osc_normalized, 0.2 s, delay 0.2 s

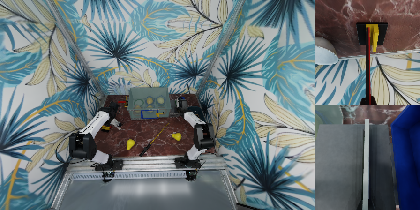R 457 -272 126, 71 2 -71, 3 -100 0, 5. L 299 368 152, 15 55 -82, -97 24 -2, 5. Camera -105 -34 923, 60 -4 -80, -3 -100 3

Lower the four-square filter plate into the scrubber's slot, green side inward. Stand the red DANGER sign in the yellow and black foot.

[-0.015, 0.004, 0.017, 0.002, -0.004, 0.011, 0.15, -0.010, 0.000, -0.046, 0.000, 0.014, -0.010, 1.00]
